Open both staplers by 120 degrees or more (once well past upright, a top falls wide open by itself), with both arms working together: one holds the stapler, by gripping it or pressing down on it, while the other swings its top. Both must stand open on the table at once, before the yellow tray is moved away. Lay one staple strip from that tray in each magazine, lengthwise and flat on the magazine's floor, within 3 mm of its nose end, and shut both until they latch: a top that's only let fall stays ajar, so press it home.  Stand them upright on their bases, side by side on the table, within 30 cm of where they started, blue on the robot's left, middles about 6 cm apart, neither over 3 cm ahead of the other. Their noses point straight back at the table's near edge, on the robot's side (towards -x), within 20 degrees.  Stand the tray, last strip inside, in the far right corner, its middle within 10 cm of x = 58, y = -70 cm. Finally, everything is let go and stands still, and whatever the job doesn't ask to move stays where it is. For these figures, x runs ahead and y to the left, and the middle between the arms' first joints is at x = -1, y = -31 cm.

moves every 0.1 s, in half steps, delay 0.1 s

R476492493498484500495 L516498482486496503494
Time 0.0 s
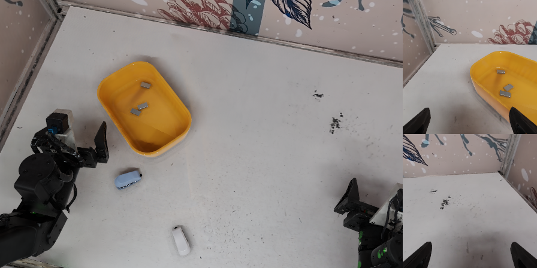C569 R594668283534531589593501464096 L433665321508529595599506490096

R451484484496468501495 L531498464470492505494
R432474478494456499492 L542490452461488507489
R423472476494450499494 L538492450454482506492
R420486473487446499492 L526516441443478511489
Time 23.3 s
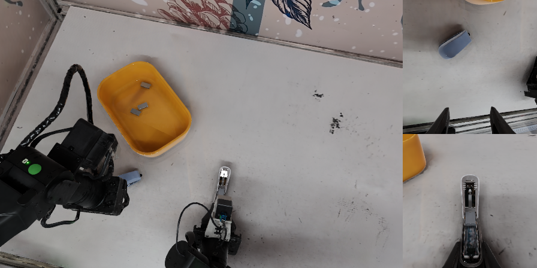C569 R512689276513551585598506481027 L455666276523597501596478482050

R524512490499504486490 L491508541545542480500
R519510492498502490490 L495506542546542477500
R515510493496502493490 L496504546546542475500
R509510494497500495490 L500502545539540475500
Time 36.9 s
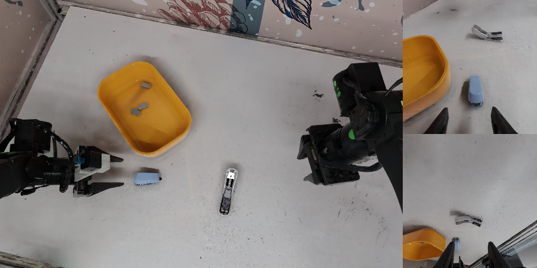C569 R552650290476597498515502401041 L456675294588547510508507401053

R488492509493512522500
R480494504494508518500
R478496503495504515500
R478498503495504513500
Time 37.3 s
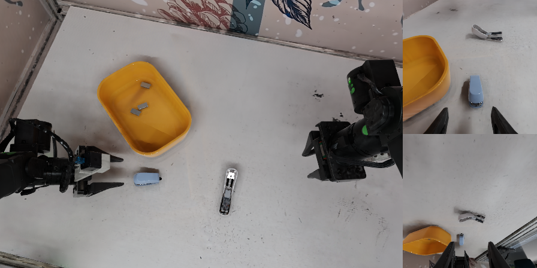C569 R553649291471596498510502401041 L456675294588547510508507401053

R480498504494504512500
R480498504494504512500
R484498504496502509500
R488500501497502507500
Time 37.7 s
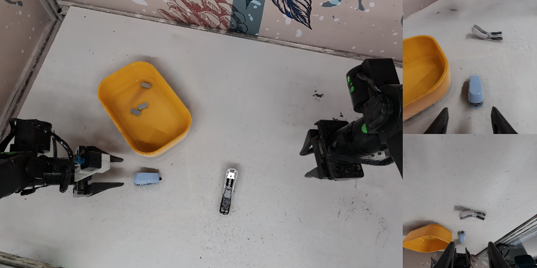C569 R551649291467594497509500400041 L456675294588547510508507401053

R494498499
R496498499
hold
hold
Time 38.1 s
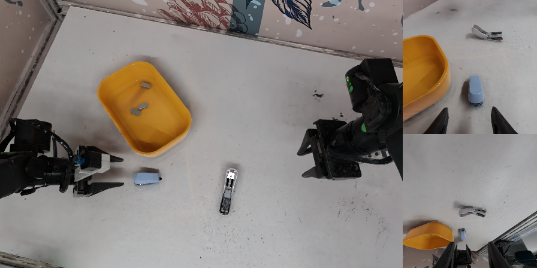C569 R550649291465594497508500400041 L456675294588547510508507401053

hold
L516516500
L529528502
L530528504
L531528511
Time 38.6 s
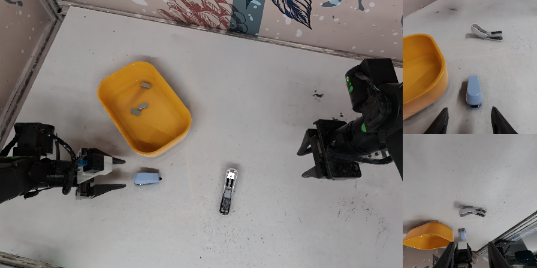C569 R550649291465594497508500400041 L458677293588546511508507401053

L526532517500496502500
L525536513
L521534510
L516530515
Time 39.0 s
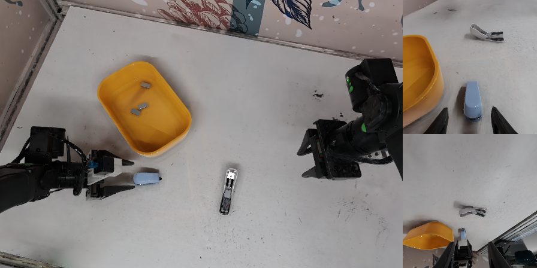C569 R550649291465594497508500400041 L462680294589544511508507401053

L513530513501496506500
L513532511499496506500
L512532510499498506500
L513532511499498506500
